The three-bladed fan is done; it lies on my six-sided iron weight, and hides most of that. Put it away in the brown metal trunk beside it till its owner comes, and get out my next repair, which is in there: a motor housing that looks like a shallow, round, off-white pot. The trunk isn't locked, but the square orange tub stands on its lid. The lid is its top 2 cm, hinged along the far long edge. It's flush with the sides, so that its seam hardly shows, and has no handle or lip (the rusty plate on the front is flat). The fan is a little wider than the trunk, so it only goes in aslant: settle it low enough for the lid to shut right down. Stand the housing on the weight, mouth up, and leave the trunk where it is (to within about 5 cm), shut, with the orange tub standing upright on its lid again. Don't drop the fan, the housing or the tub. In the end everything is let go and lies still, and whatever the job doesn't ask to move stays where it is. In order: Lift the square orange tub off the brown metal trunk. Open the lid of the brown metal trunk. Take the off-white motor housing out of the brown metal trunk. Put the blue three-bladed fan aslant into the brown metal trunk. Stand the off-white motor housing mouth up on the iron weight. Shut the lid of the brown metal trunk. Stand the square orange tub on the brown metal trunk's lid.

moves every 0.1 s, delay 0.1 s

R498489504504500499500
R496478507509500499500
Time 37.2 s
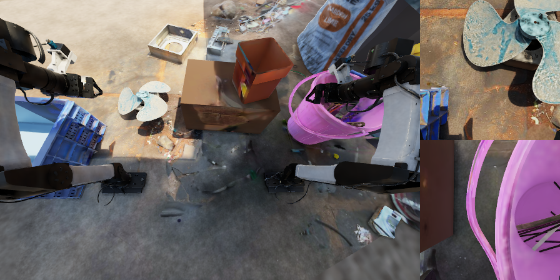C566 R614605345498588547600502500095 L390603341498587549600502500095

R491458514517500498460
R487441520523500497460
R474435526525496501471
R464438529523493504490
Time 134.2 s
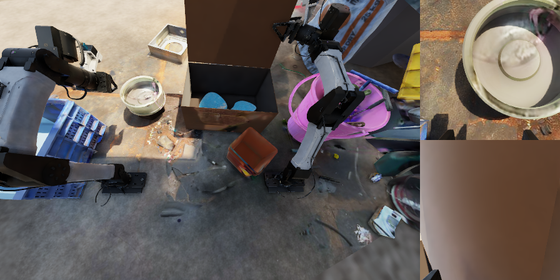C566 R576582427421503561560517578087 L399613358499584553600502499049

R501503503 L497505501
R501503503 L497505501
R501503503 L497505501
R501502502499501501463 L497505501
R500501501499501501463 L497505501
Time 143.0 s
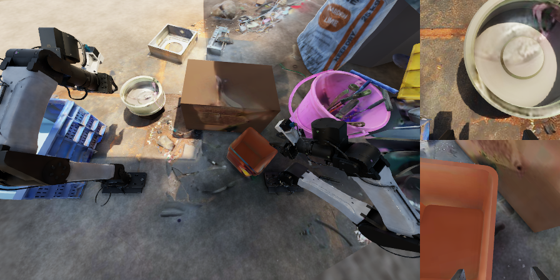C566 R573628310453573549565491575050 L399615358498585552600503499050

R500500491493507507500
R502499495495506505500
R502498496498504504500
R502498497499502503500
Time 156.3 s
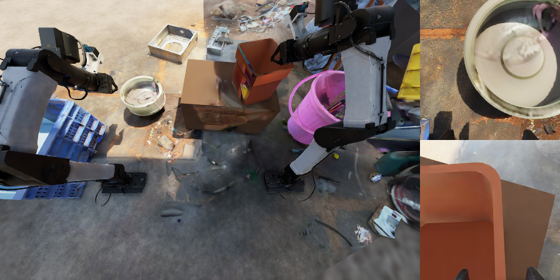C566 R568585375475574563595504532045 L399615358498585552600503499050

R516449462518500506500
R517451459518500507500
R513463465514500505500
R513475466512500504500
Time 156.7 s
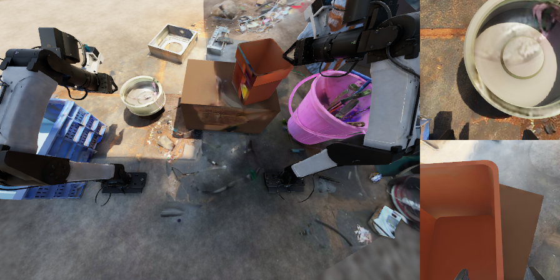C566 R572572363472563573594504533045 L399615358498585552600503499050

R513484466510500504500
R515490464508500503500
R512485471508500503500
R510483475509500503500
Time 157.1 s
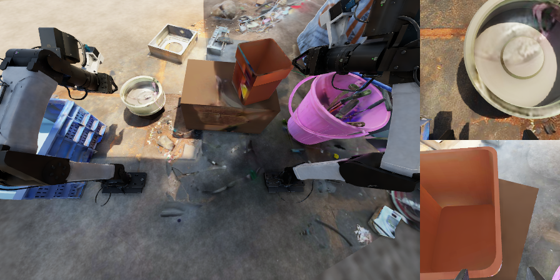C566 R575571354471559575594504533045 L399615358498585552600503499050

R508489479507500503500
R508494480505500502500
R508492481506500502500
R507490483506500502500
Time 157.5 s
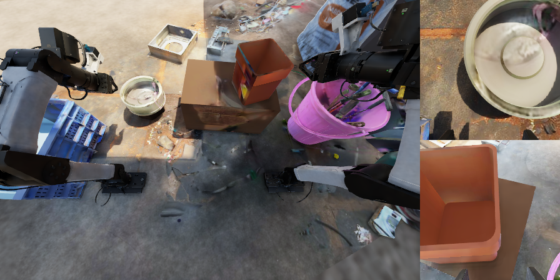C566 R578570348470556577594504533045 L399615358498585552600503499050

R506492485505500502500
R506492487505500502500
R505494488504500502500
R505494488504500502500
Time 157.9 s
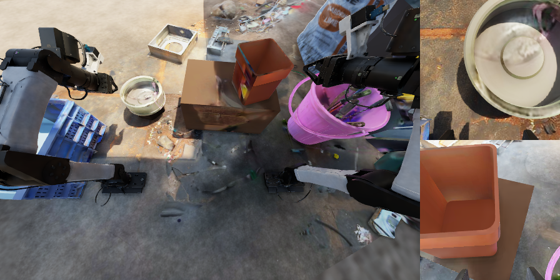C566 R579569344470554578594504533045 L399615358498585552600503499050

R506493488504500502500
R505494490504500502500
R504495492503500502500
R503496494503500501500
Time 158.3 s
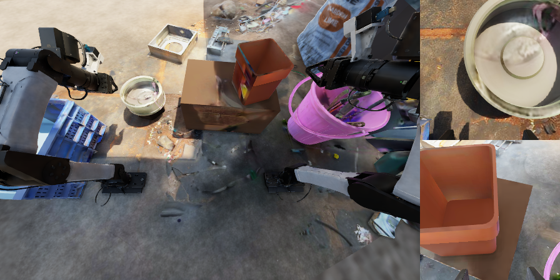C566 R580568342470553579594504533045 L399615358498585552600503499050

R503496495503500501500
R503496495503500501500
R502496495503500501500
R503495495503500501500
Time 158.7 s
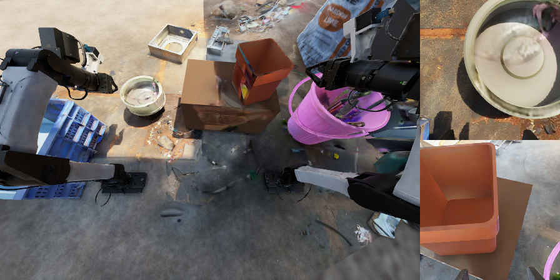C566 R580568342470553579594504533045 L399615358498585552600503499050

R502495495503500501500
R502495495503500502500
R502495495503499502500
R503495495503500502500
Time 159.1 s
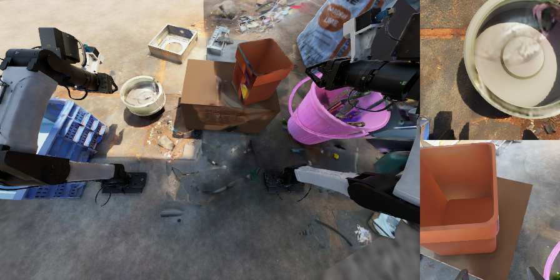C566 R580568342470553579594504533045 L399615358498585552600503499050

R502495495503500501500
R502494495503500501500
R502494495503500501500
R503494495503500502500
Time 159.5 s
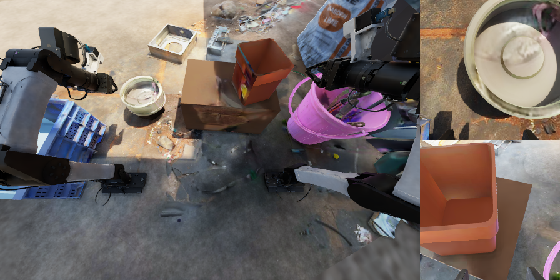C566 R580568342470553579594504533045 L399615358498585552600503499050

R503494495503500502500
R502494495503499502500
R502494495503499501500
R502494495503500501500
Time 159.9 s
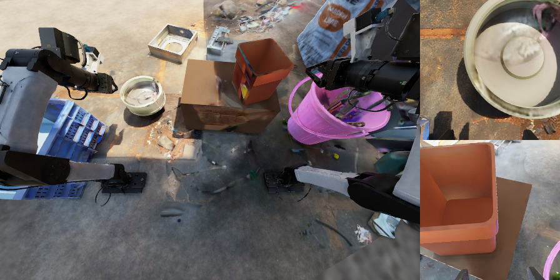C566 R580568342470553579594504533045 L399615358498585552600503499050

R502494495503500501500
R502494495503500501500
R502494495503500502500
R502494495503500502500
R502494495503500502500
R502494495503499502500
R502494495503499501500
R502494495503499501500
R502494495503500501500
R502494495503500501500
R502494495503500502500
R502494495503500502500
R502494495503499502500
R501494495503499502500
R502494495503500502500
R502494495503500501500
done
